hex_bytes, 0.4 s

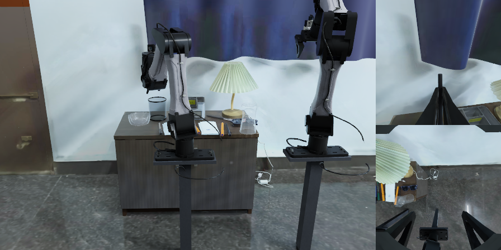R 482 199 1321, -2 88 47, 100 1 2, 92. L -137 274 1486, 13 -7 99, 99 -6 -13, 8. Camera 691, 0 35 94, 100 1 0

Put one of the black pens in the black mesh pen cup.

80080080080080080000067C7E683F8007FB7EFF00
